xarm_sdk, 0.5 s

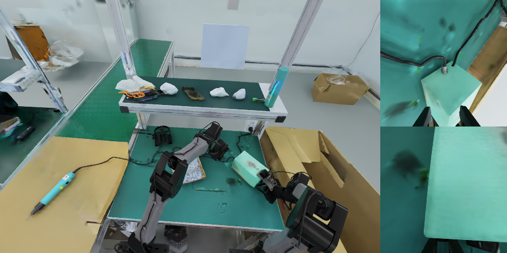R 301 -295 35, 51 49 -71, 72 -69 4, 14. L 445 -129 100, 20 -66 -73, 52 -56 65, 35. Camera -94 55 858, 69 2 -72, 6 -100 3
right.set_servo_cartesian([300.6, -294.8, 34.9, 176.5, -44.9, 48.6])
right.set_gripper_position(129)
left.set_servo_cartesian([444.7, -129.1, 99.6, 138.3, 13.6, 31.5])
left.set_gripper_position(320)

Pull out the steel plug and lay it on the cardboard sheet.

right.set_servo_cartesian([298.0, -291.0, 35.2, 178.0, -44.9, 48.0])
right.set_gripper_position(0)
left.set_servo_cartesian([448.2, -152.1, 70.8, 141.1, 15.2, 31.5])
left.set_gripper_position(315)
